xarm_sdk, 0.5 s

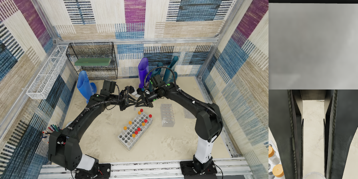R 316 40 217, -18 86 -47, 98 19 -2, 14. L 314 54 250, 17 -86 -48, -98 -20 1, 14. Camera -107 58 887, 63 -1 -78, -3 -100 -1
right.set_servo_cartesian([316.1, 40.1, 217.1, -177.6, -61.8, 99.0])
right.set_gripper_position(128)
left.set_servo_cartesian([313.8, 53.6, 249.7, 178.7, -61.2, -77.1])
left.set_gripper_position(129)

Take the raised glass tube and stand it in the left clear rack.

right.set_servo_cartesian([316.1, 39.9, 217.9, -177.4, -61.7, 98.9])
right.set_gripper_position(97)
left.set_servo_cartesian([311.0, 58.9, 252.0, 177.8, -60.9, -76.8])
left.set_gripper_position(264)
